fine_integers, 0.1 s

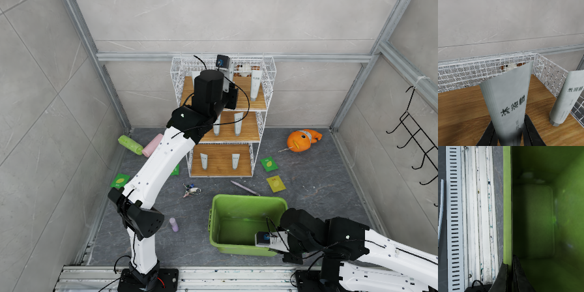R 70 -102 158, 10 51 -85, 99 -6 8, 3. L 466 36 483, 94 -31 -16, -31 -95 -1, 24. Camera -129 59 883, 65 1 -76, 1 -100 0
6962,-10196,15847,-19855,-19176,-6378,311,46568,3620,48255,22239,-3649,18885,2408

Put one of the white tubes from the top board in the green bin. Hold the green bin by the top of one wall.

7263,-10377,16023,-20126,-19137,-6413,0,46562,3604,48255,22232,-3658,18879,0
